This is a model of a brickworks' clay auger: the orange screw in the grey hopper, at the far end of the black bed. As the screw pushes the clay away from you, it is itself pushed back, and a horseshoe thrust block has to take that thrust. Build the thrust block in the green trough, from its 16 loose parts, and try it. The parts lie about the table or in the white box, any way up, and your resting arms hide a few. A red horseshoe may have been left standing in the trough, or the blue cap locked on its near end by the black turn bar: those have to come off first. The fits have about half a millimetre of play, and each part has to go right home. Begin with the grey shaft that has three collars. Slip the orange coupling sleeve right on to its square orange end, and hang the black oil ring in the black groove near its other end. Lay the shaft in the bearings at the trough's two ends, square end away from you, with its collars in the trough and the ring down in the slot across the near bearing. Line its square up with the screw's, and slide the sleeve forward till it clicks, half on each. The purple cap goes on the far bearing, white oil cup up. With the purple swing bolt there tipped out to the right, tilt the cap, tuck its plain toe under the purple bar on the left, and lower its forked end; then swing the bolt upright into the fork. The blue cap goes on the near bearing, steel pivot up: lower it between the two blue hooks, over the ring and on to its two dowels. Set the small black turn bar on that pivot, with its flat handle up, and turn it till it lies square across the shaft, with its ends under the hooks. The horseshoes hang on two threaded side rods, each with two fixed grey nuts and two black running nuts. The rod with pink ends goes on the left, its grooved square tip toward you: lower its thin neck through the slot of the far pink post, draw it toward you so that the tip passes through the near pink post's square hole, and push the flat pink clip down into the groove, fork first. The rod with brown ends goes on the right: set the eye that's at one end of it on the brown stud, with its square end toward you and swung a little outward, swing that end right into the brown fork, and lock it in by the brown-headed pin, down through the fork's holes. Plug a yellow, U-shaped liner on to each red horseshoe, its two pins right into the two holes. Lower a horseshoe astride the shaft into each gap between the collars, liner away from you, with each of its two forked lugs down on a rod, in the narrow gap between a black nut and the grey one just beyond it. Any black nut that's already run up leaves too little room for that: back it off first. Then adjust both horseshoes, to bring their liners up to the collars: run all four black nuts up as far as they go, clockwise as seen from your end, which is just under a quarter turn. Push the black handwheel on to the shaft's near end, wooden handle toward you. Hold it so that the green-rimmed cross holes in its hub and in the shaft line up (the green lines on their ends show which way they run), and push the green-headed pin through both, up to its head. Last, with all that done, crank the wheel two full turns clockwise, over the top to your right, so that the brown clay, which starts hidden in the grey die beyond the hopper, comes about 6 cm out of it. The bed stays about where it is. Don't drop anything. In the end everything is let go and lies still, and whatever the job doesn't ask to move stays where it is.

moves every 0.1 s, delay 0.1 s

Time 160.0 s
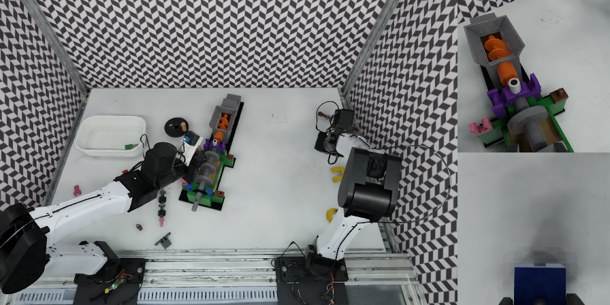C559 R590708387516585550595501469033 L478679357557547568577500436022

R464457492503485500490 L492512473495497504500
R461463487501483500490 L491510474496497504500
R460464484501483499490 L490510474496497504500
R471472487501487500490 L490512480496498504500
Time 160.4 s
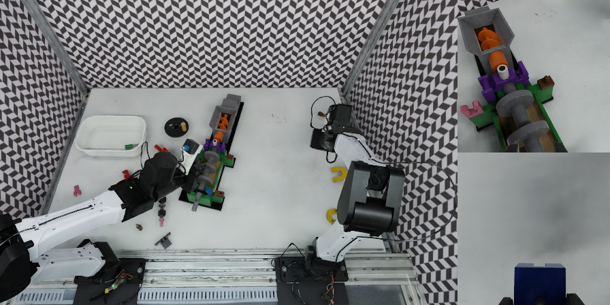C559 R578697384508584553599500485033 L478678348556548568577499436022

R470475485500487500490 L489512481496497504500
R468478482499486500490 L489513479496497504500
R460476479499483499490 L489513474496498504500
R468477483501486500490 L489512481497498503500
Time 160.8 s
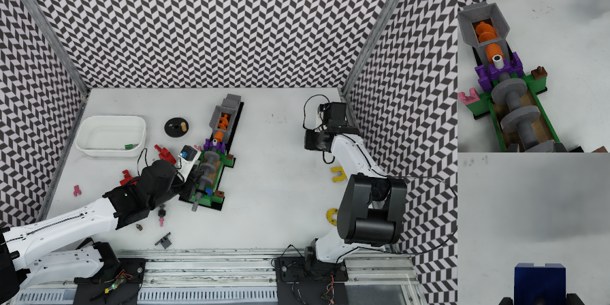C559 R568692380501585553600499499033 L477677342556548567577499436022

R469478482501487500490 L487513482497498504500
R468481480500486500490 L486514481497497504500
R461480477499483499490 L486514475497498504500
R468483481500486500490 L488512482497498504500
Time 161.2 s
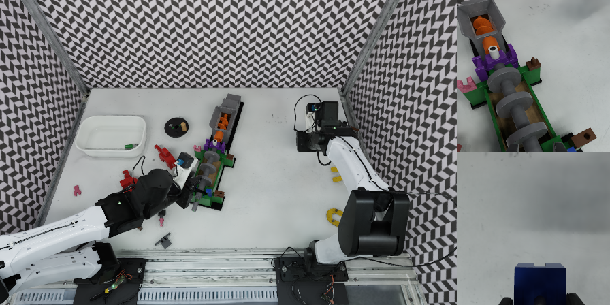C559 R558688375495585552599498513033 L475676336557548567577498436022

R470483481500487500490 L486513483497497504500
R468483480500486500490 L485515483497497505500
R461480477500483499490 L483516477498498504500
R457478476501481499490 L481515477498498504500
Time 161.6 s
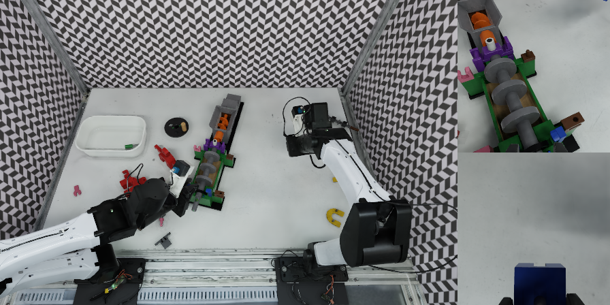C559 R549686370489586549597498525033 L473676332557548567577498436022

R458477477501482500490 L479517478498497504500
R460476479501483500490 L479517480498497505500
R460475480502482500490 L479519481498497505500
R459474480502482501490 L479520482499498505500
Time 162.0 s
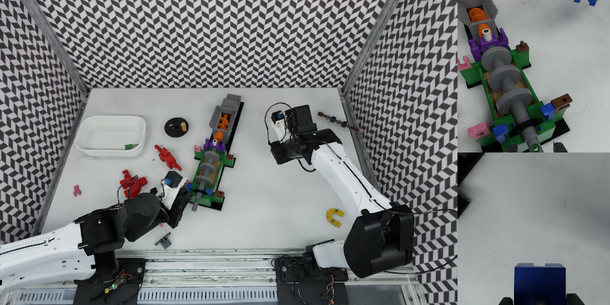C559 R534683363481588544589496545033 L469676324558547566576497435022

R460475479502483501490 L479520483499498505500
R460479479501482501490 L483519490499498506500
R459483480500482500490 L488517496499497506500
R461487481498483500490 L491516500499497506500
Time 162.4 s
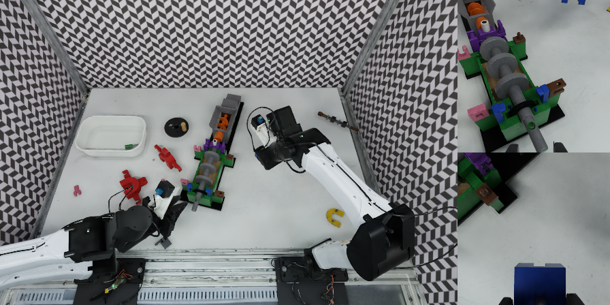C559 R521680357474588539579496561033 L466676320559545567576496435022

R459488481498483500490 L493515500499497506500
R459490480498482500490 L493515500499498505500
R460489479499482500490 L494515499499498505500
R460488480499482500490 L495513499499499505500
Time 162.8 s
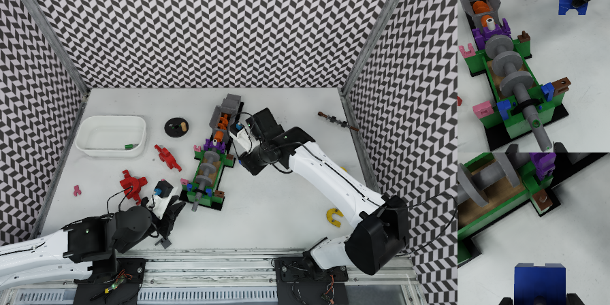C559 R510679352470590533568496573033 L465679320557547567577498436022

R459488480499482500490 L497507499499499503500
R460489481499483501490 L499503500
R460492479499482501490
R460494479499482501490
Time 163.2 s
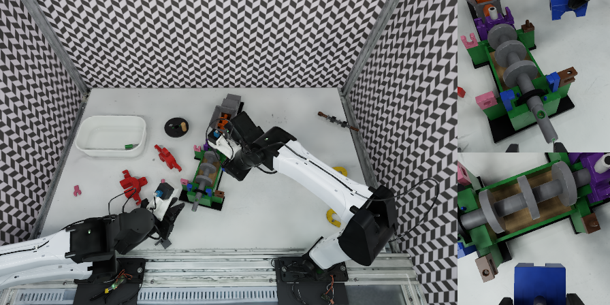C559 R497679346466590526554496584033 L464680320555549567578499437022

R461494479499482501490
R459495481500482501490
R461496484500483502490
R465496486500485503490
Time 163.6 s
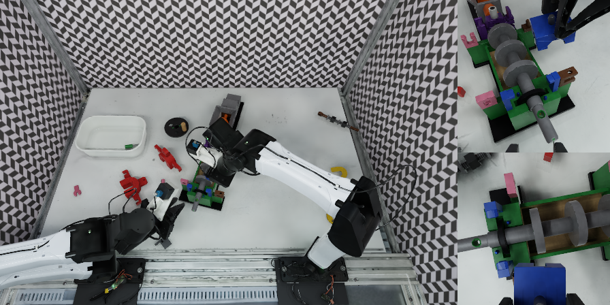C559 R483681340463591518536497593033 L464681320555549567578499437022

R470496488500487503490
R477493492501491504490
R482495496502494504490
R487498499502496503490
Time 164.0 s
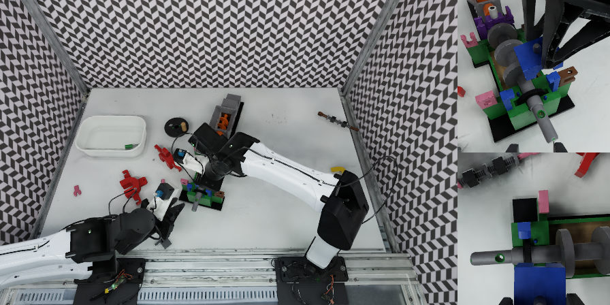C559 R478683337462592514529497596033 L464681320555549567578499437022

R490501500501497503490
R492504500501497502490
R493505499
R494506498
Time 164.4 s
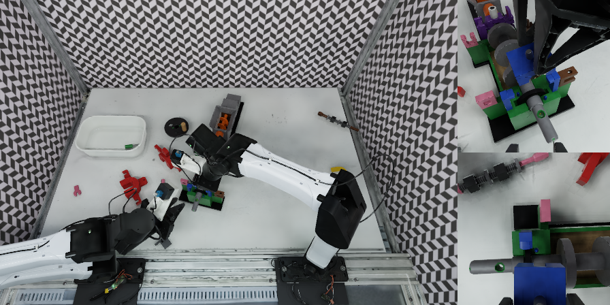C559 R477684338461591515528496596033 L464681320555549567578499437022

R495507498500498500490
R495506498
R495504497
R496501497
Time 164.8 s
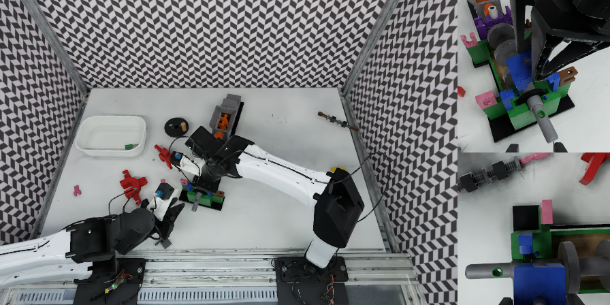C559 R476687338462591514527496596033 L464681320555549567578499437022

R497499497
R497499498
R498499498
R498499498
R498499498
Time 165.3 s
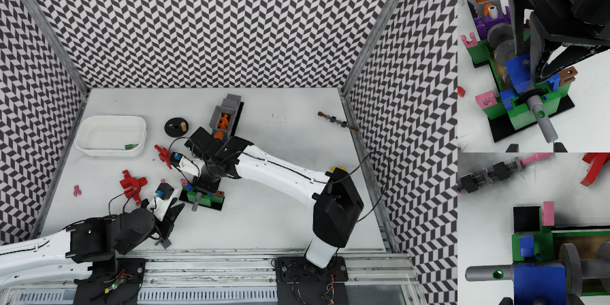C559 R476687338461591514527496596033 L464681320555549567578499437022

R498498498
R499499499
hold
hold
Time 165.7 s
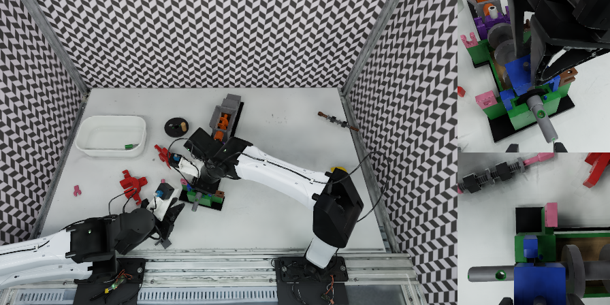C559 R475687338461591514526496597033 L464681320555549567578499437022

hold
R501501498498499500490
R502502495495498500490
R503503494494498500490
R503506495495499500490
R503508496496499499490
R503508497497500499490
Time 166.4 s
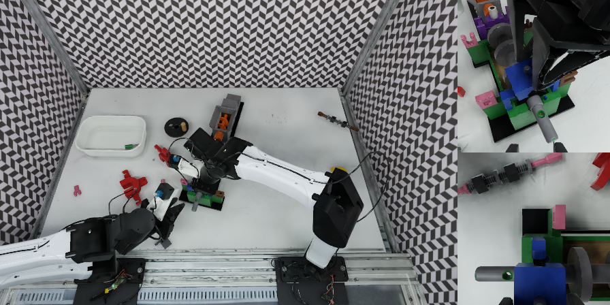C559 R475687336460591511524499597033 L464681320555549567578499437022

R502506499
R501504500
R500502500
R500502500
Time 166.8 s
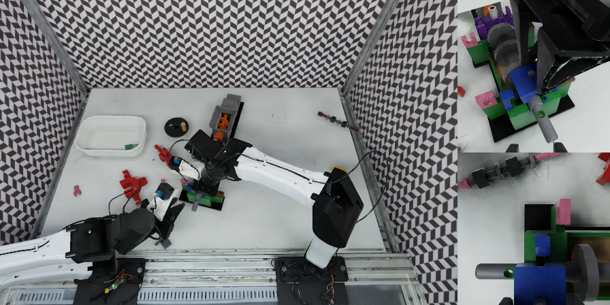C559 R475688335461591510523499597033 L464681320555549567578499437022

hold
hold
R501502501
R501501501
hold
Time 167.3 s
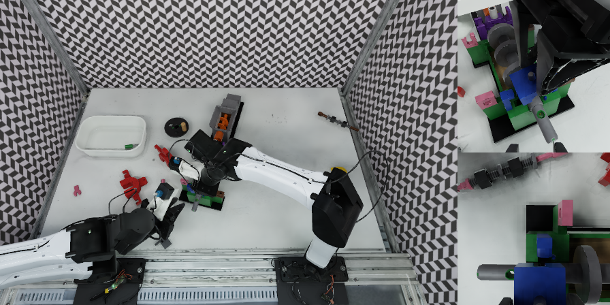C559 R475689335461591509523500597033 L464680320555549567578499437022

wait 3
R499499502
R497498503
R495497504501500501490
R494493505
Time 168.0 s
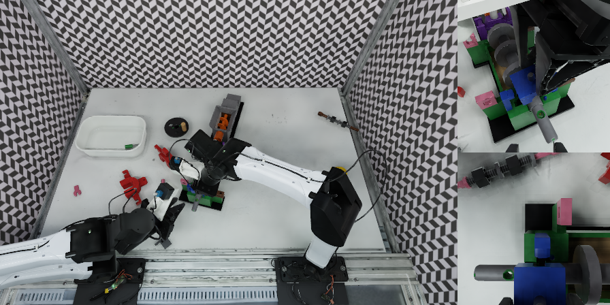C559 R475690336461592509523501597033 L464680320555549567578499437022

R493493505
R492493506
R495496504
R498497502501500501490
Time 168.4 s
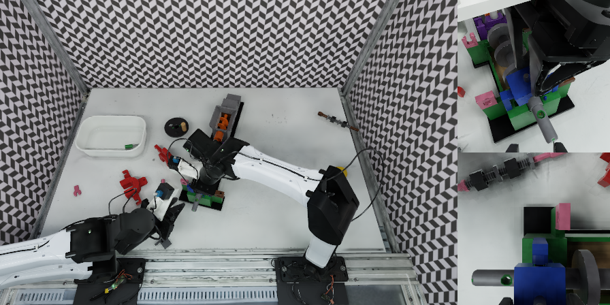C559 R474690336461592509524501597033 L464680320555549567578499437022

R499499501
R499501501
R499502501
R499503500501499501490
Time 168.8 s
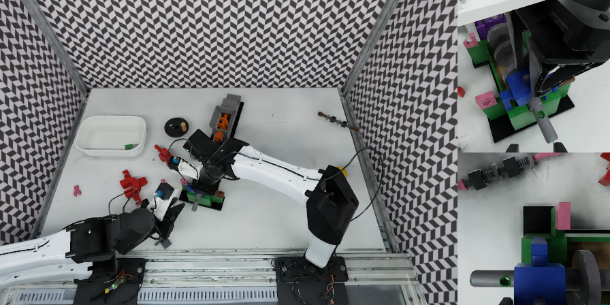C559 R475691336461592509524501597033 L464680320555549567578499437022

R500503500
hold
hold
hold
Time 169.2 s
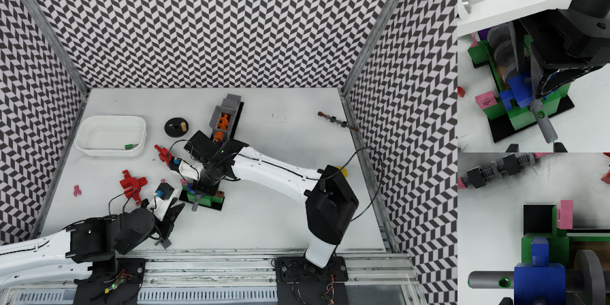C559 R475692336461592508524501597033 L464680320555549567578499437022

hold
R501494502503500505490
R503489502505501511490
R502492502504501511490
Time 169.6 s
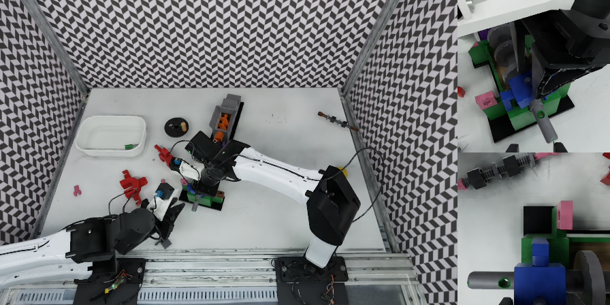C559 R475693336458590509524501597033 L464680320555549567578499437022

R499491501504500511490
R499493500503500509490
R499495500502500507490
R499493500501500505490
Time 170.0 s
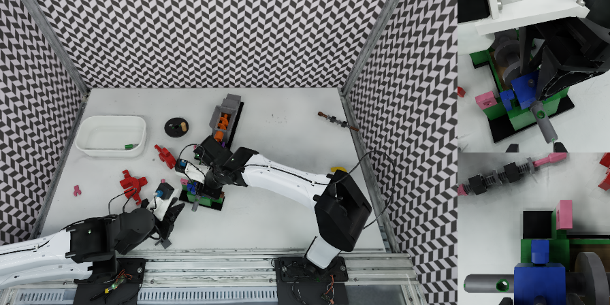C559 R476694336450586511524501597033 L464680320555549567578499437022

R499491501501500503490
R499489501501500503490
R499489501501500503490
R499489501501500503490
R499489500501500503490
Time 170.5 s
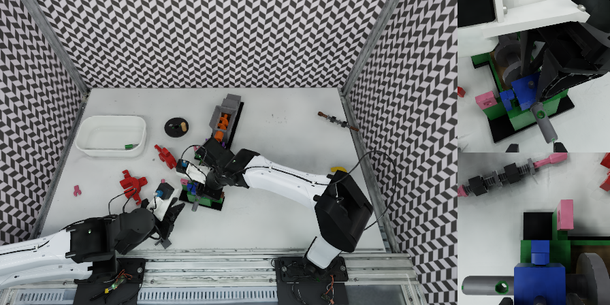C559 R476694336450586511524501597033 L464680320555549567578499437022

R499490500
R499492500
R500495500
hold
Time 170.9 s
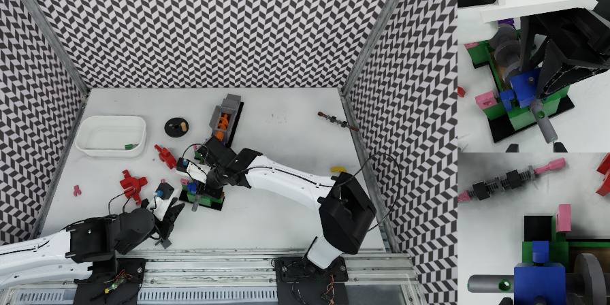C559 R475692336448585512523501597033 L464680320555549567578499437022

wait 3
R500502500
R500505500
R500508500
R500511500
R500513500
R499513501
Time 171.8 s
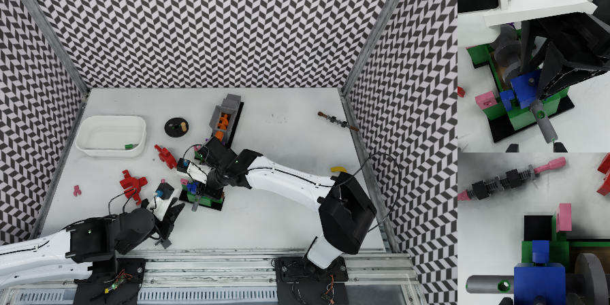C559 R476693336448584512523501597033 L464680320555549567578499437022

R499514501
R499515501
R500514500
R500512500
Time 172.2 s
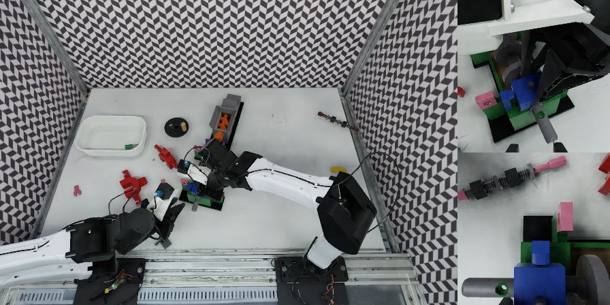C559 R475695336447584513523500597033 L464680320555549567578499437022

R499511500
R499510501
R500510500
R500510500
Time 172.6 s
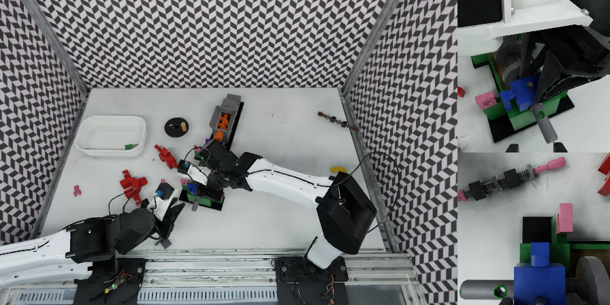C559 R475695336446583513523500597033 L464680320555549567578499437022

R501509499
R500507500
R500500500500500500490
R500500500
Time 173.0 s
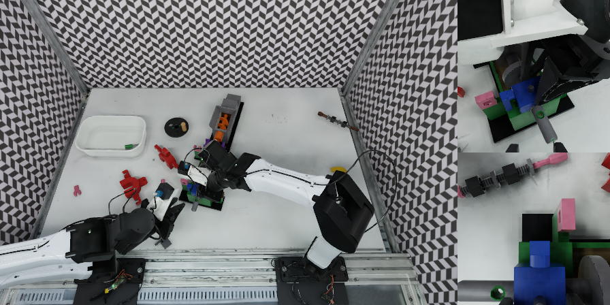C559 R475697336447584512524501597033 L464680320555549567578499437022

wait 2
R500500500500500500514
R500500500500500500509
R500500500500500500508
hold
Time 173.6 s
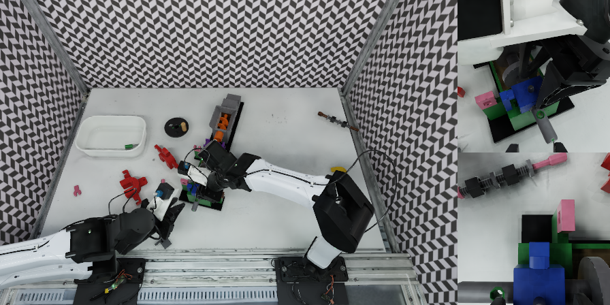C559 R475697336447584512524501597042 L464680320555549567578499437022

hold
hold
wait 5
R503490500 L498498498501508504540
R506479500501500501500 L497496495501515507540
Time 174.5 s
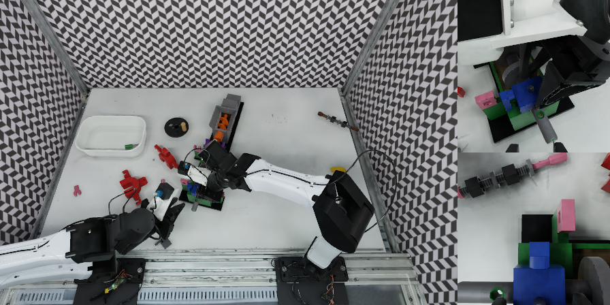C559 R476697336448584512524501597042 L465680320556550566577499436041

R507473500 L495499493502521512534
R506467501502500503500 L493505490502524516515
R507463500503500503500 L494513487501526520508
R509463500503501503500 L493518485500527522500
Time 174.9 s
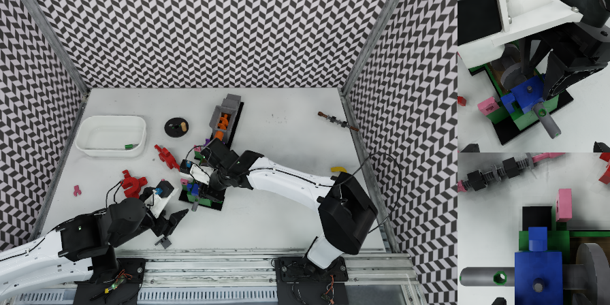C559 R478692336449585512525502597042 L462679320561555557563510423075

R518461501503503503500 L494519484499528522500
R525460502503505503500 L493521483499528522500
R530459504503507503500 L493520483499528521500
R532460503503508503500 L492518483499528521500
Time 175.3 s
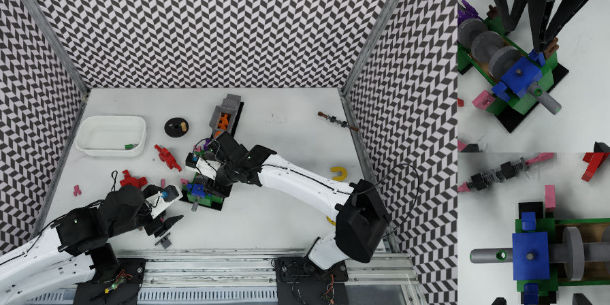C559 R486683337448584516530501595042 L461683318560567543541520411075

R535467502502509502500 L491516483499528520500
R538474501501509501500 L490514483499527519500
R539477502501510502500 L489514483498527519500
R539480501500510502500 L488513483498527519500
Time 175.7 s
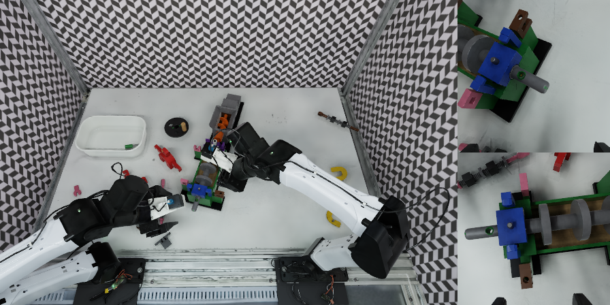C559 R496676339448583522539500592042 L459685316556577531518525405075

R540484500500510502500 L488512484498526518500
R540488500500510502500 L487513483498526518500
R541492500501511502500 L485514482498526519500
R540494501501511502500 L484512483498526519500
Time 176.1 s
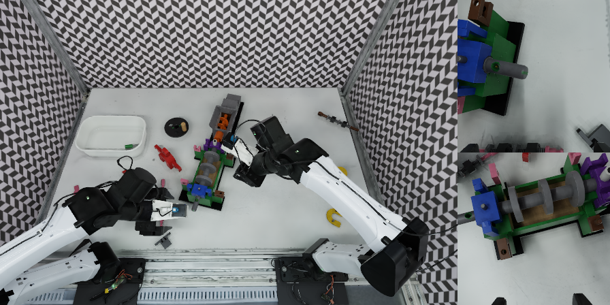C559 R510671342450581531553500585042 L457688313545587518487526404076

R540495502502511502500 L484513484498525519500
R539496503502510502500 L483514484498525520500
R539498503502510502500 L481515484498525521500
R538499502502509502500 L480514485499525522500
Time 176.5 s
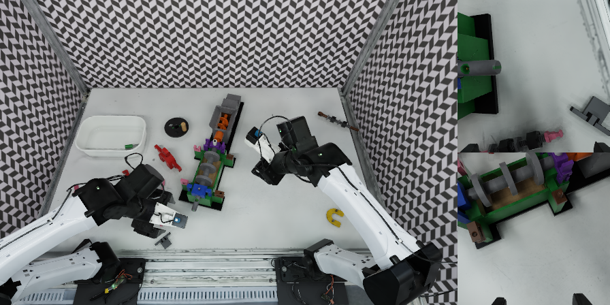C559 R524671345454580539565500576042 L455691311533594509461522410076

R537500502502509502500 L479515486499524522500
R536501502502509502500 L479515486499524521500
R533502502503508502500 L478516487498522521500
R528502501503506502500 L479515488498520519500
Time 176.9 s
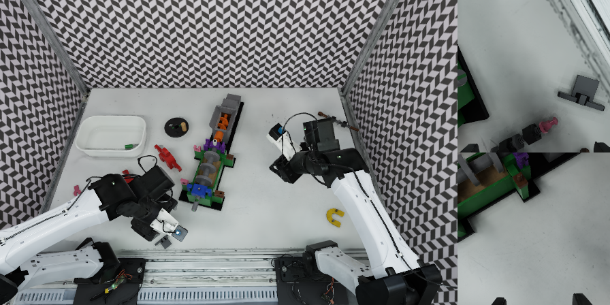C559 R538672347459579546575501566042 L453694309519598504439515422076

R522501500503504502500 L480513489498517517500
R516500501503502501500 L481512489498512514500
R512500501503501501500 L482511490498509512500
R509501501503501501500 L482512490497506510500
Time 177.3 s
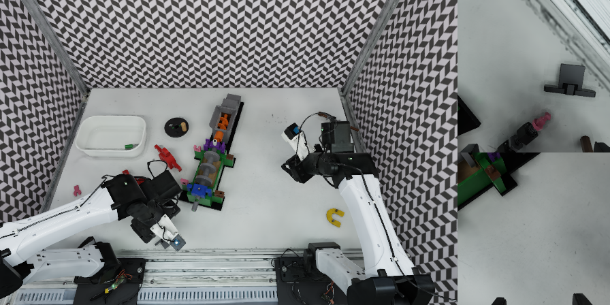C559 R544673348461579548579501561042 L452696308512599504430511430076

R508501501503501501500 L482513490496505510500
R507500502504501501500 L481514489496504510500
R506498504504501500500 L482515488496504510500
R506497504505501500500 L482515488496504510500
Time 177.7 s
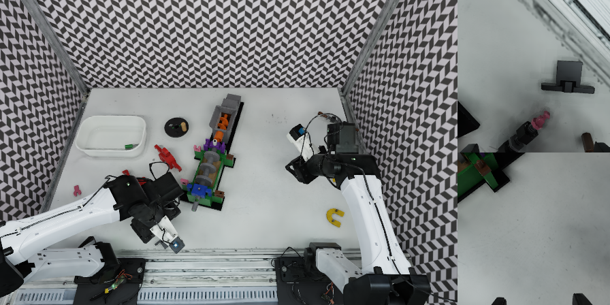C559 R547675349462579549581502559042 L451698308508600504427509433076

R506497504505501500500 L483514489496503509500
R504497503504500500500 L484512490496502509500
R502496502504499500500 L484510491496502508500
R499496502504499500500 L485510491496501507500
